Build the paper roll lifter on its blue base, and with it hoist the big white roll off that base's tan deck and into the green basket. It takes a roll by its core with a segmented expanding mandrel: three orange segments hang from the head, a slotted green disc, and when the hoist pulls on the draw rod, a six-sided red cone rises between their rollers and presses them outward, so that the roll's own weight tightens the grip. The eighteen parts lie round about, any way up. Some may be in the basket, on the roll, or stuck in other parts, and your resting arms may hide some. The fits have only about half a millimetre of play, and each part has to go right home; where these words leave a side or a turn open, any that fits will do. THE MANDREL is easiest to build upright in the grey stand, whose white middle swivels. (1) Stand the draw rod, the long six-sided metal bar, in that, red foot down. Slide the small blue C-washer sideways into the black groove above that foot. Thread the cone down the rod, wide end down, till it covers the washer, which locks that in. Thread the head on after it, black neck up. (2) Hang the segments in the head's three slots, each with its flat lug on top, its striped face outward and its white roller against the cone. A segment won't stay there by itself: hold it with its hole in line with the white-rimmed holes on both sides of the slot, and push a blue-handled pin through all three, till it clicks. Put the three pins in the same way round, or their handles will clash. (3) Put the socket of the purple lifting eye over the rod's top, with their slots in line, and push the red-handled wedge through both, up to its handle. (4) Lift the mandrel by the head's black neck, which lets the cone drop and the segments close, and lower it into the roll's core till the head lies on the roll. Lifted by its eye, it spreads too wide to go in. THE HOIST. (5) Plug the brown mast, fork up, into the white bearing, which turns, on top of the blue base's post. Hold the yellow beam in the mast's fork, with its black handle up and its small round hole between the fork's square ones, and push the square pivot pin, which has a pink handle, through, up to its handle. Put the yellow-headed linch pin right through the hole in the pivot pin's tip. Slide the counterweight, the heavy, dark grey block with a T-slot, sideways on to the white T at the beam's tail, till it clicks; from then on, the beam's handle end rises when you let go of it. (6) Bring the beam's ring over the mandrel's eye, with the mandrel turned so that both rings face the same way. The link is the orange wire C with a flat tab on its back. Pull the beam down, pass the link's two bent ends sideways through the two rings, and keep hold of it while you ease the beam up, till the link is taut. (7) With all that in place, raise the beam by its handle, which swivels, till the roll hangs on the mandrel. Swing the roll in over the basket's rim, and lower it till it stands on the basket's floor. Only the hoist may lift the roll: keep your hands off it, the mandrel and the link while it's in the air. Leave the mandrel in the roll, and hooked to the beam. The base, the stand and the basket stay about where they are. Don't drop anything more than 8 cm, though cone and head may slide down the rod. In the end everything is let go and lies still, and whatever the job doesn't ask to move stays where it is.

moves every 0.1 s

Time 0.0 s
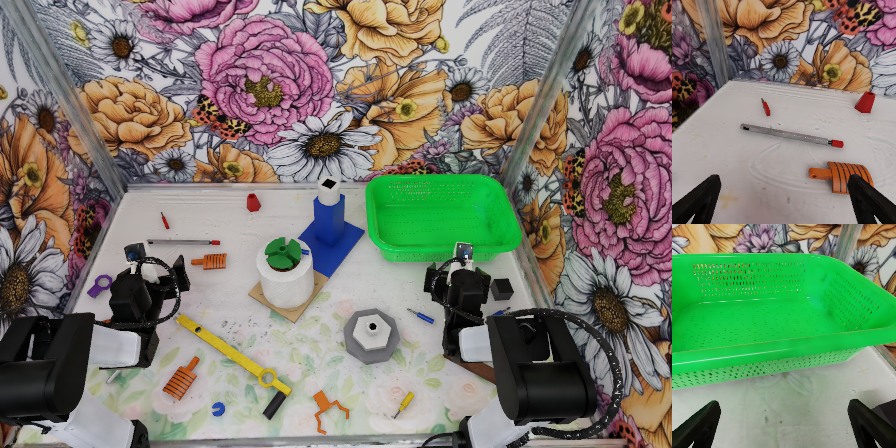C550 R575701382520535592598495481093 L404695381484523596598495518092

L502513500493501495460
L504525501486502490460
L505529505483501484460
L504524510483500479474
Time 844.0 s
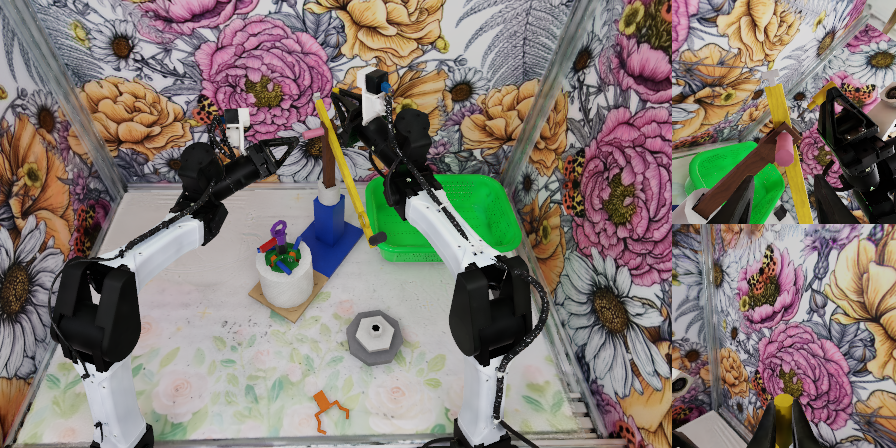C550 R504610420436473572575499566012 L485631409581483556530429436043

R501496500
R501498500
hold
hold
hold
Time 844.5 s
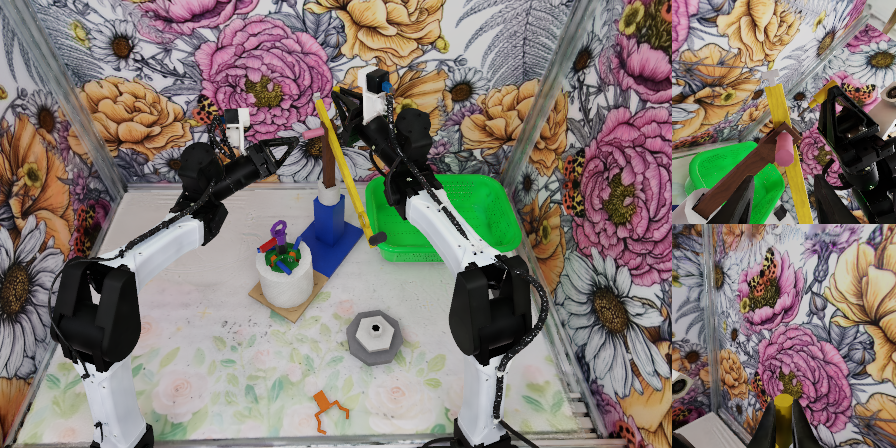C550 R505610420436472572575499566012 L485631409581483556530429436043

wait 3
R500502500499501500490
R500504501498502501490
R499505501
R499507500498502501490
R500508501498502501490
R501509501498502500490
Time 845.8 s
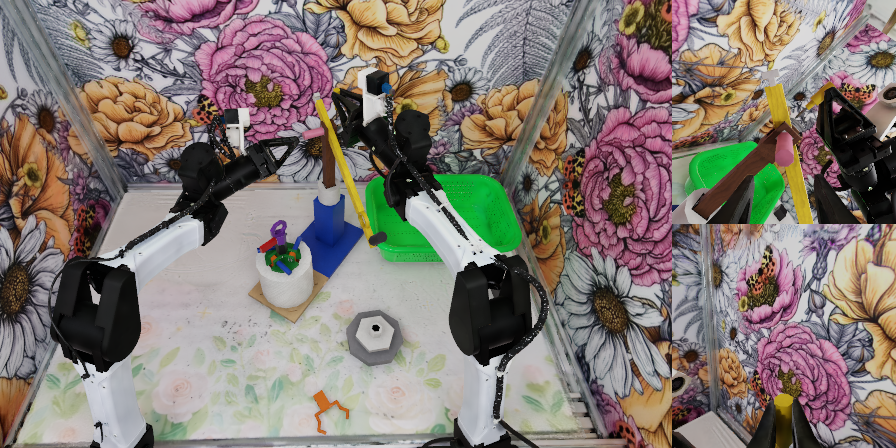C550 R505611421437473572575499566012 L485631409581483556530429436043

R501510501
R501507501
R501506500
R501506500
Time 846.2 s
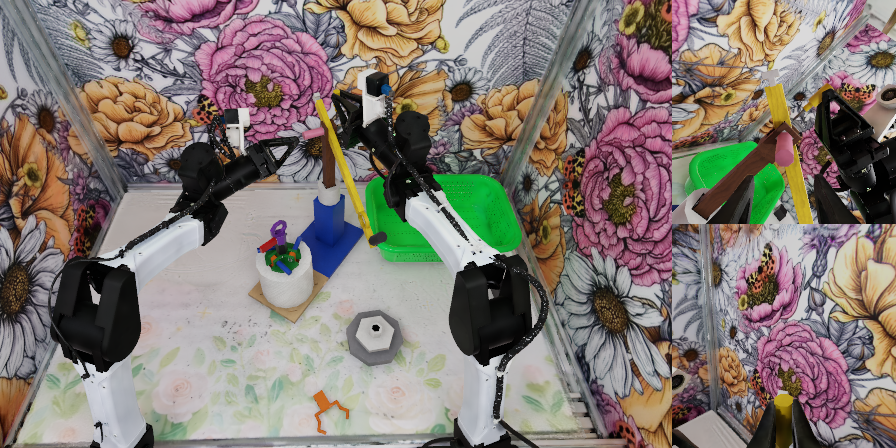C550 R505612421437473572575499566012 L485631409581483556530429436043

R501506500
R501504500
hold
R499497497
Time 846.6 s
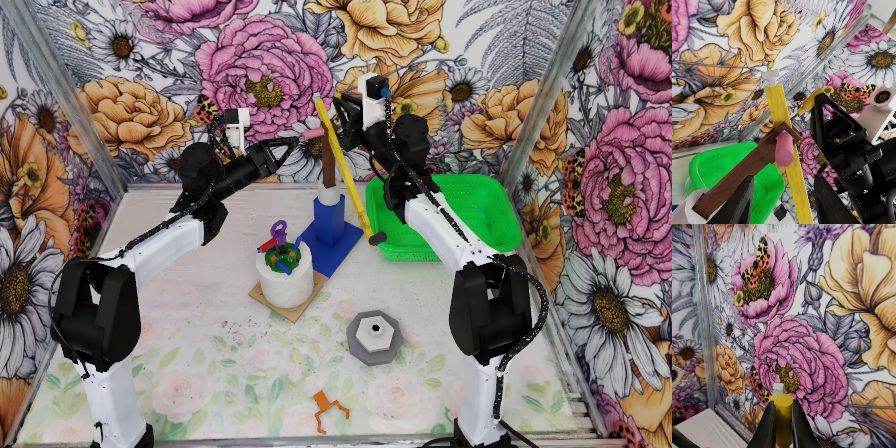C550 R505614421438474574577500564012 L485631409581483556530429436043

R499497497
R499497497
R500496497
R500496497
R500496497
R500496498
R501495498
R501495498
R501495498
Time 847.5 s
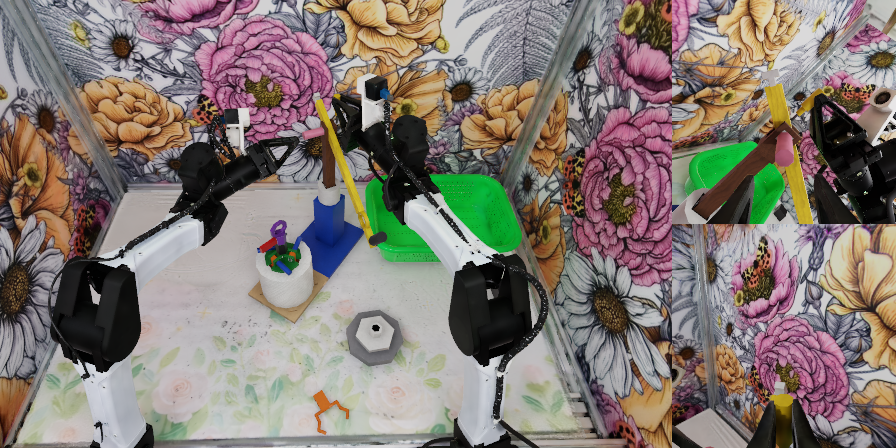C550 R505614421438474574577500564012 L485631409581483556530429436043

R500496498
R500498499
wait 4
R500501500
R499502500
R499503500499499500490
R499504500
R499505500
R499505500
R499505500
R499505500
R499505500
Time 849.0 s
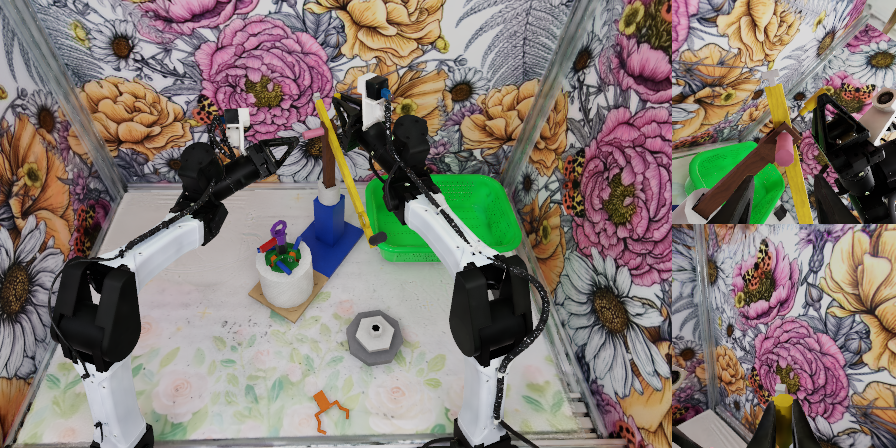C550 R505614421438474574577500564012 L485631409581483556530429436043

R499504500
R499502499
hold
hold
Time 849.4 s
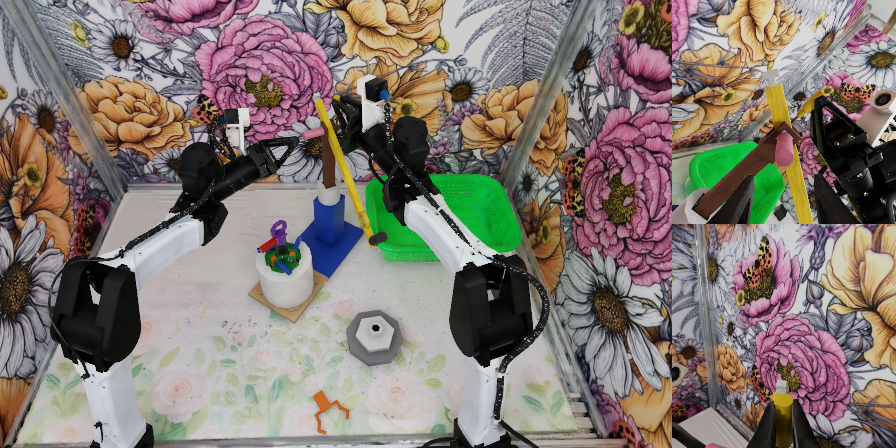C550 R505615421438474574576500565012 L485631409581483556530429436043

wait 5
R500500499
hold
R500500499
R499500500
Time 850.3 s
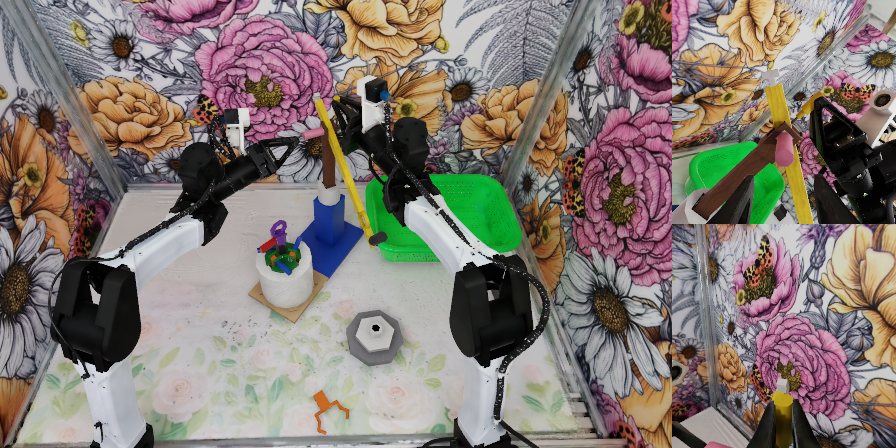C550 R505615421437474574576500565012 L485631409581483556530429436043

R500500500
R500500500500501501490
R500502500
R500504500
R501504501
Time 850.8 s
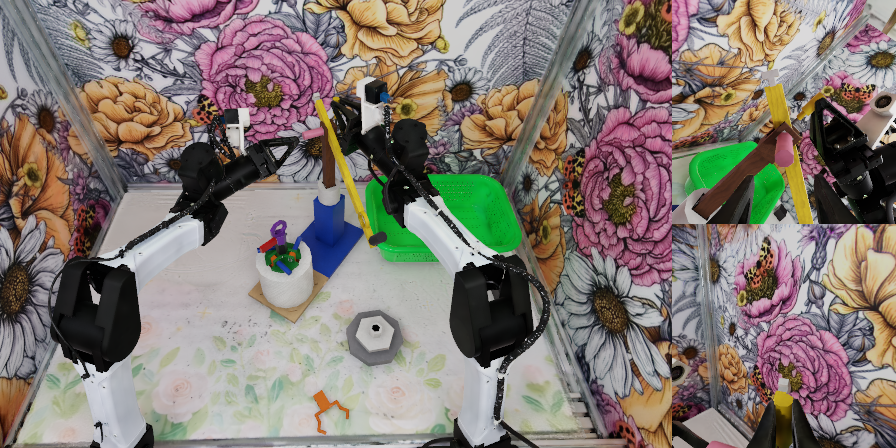C550 R504615420437474573576501565012 L485631409581483556530429436043

R501506502
R501505502
R501504503
R500504503
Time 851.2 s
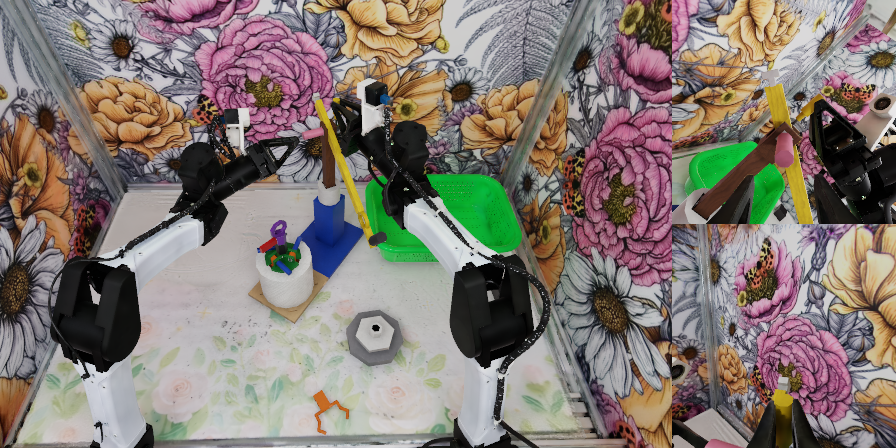C550 R505616420438473573576500565012 L485631409581483556530429436043

R500504503
R500504503
R500504503
R500504503
R501504503
R501504502
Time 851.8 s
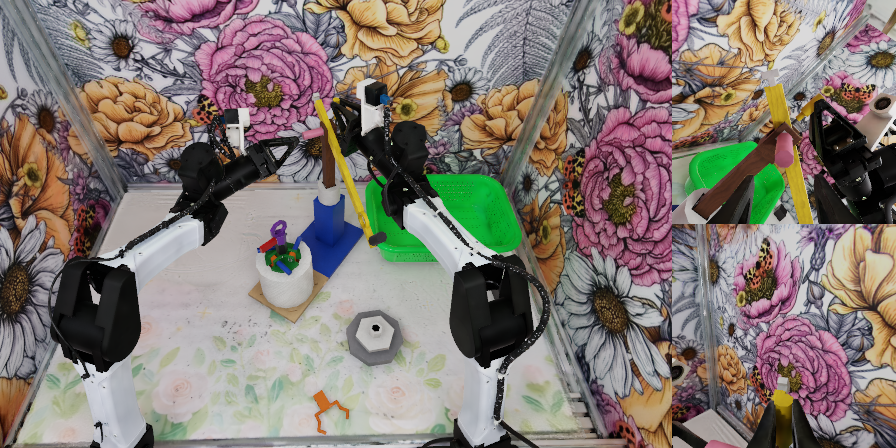C550 R505616420438473574576501564012 L485631409581483556530429436043

R500504502
R500504502
R500503502
R500503502
R500503502
R500503502
R500503502
R500503501
R500503501
R500503501
R500503501
R500502501
R500502501
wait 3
R500502501
R500503501
R500504501
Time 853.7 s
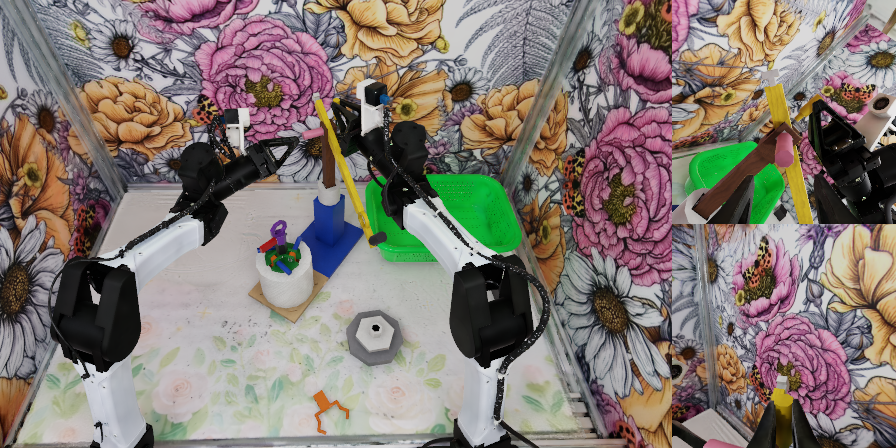C550 R505616420438474574577501564012 L485631409581483556530429436043

R500504501
R500504501
R500504500
R500503500
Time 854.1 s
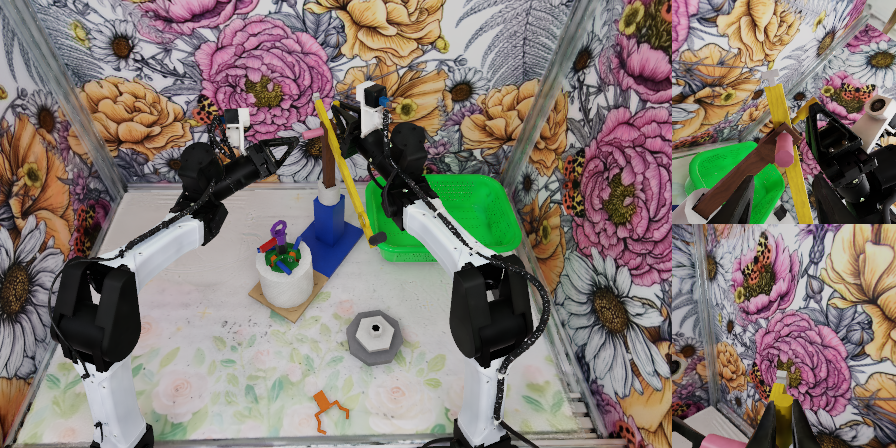C550 R505618420438475575577502564012 L485631409581483556530429436043

R500502500
R500500500
R500500499
hold
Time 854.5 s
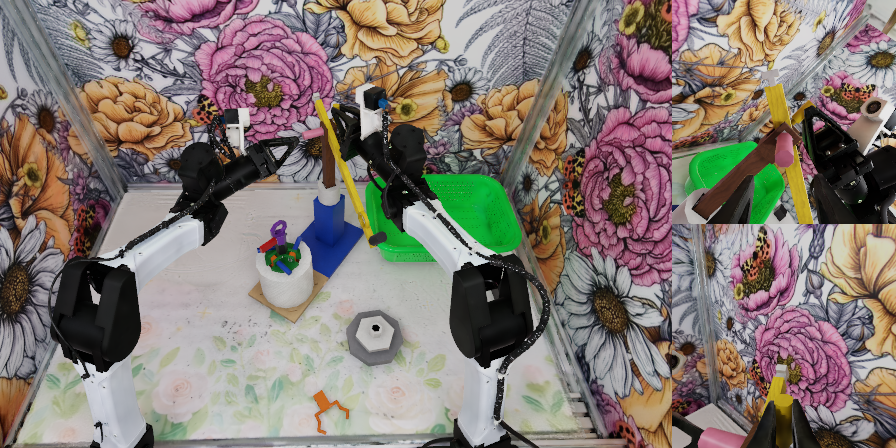C550 R504620421438476575577502564012 L485631409581483556530429436043

R500497499
R501495499
R501494499
R500495499
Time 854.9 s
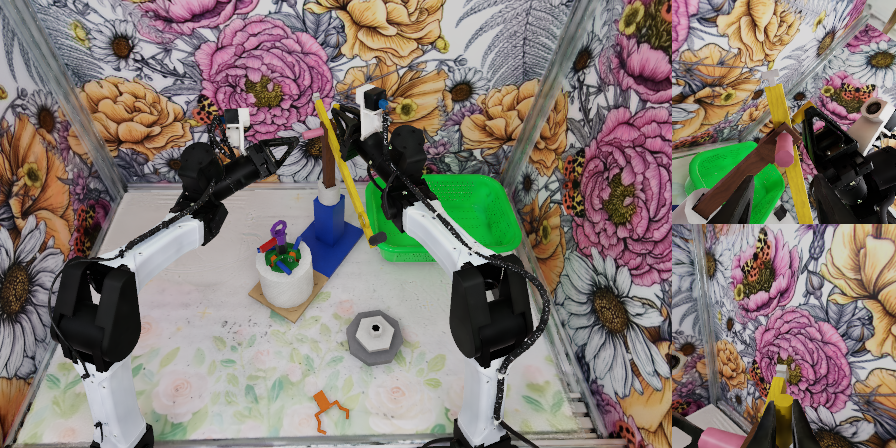C550 R505619420438475575577502564012 L485631409581483556530429436043

R500497500
hold
hold
hold
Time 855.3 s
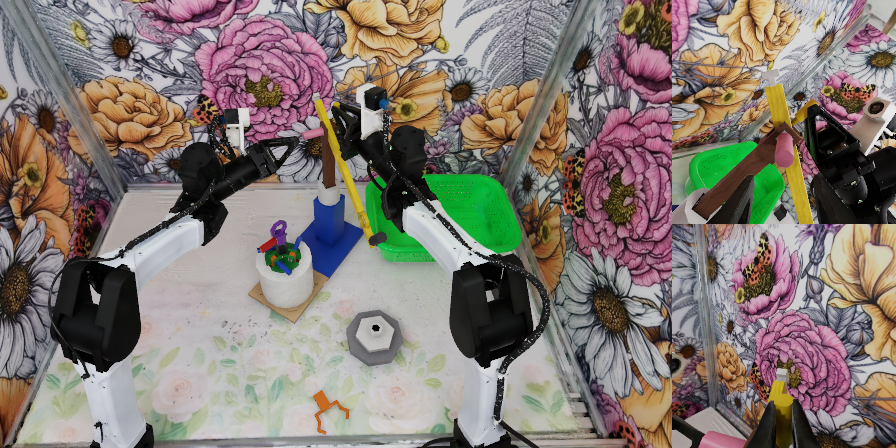C550 R505618420438473574577501564012 L485631409581483556530429436043

hold
hold
R500502501
R500502501
R500502501
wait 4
R500502500
R500503500
R500504500
R500504500
R500506500
R500506500
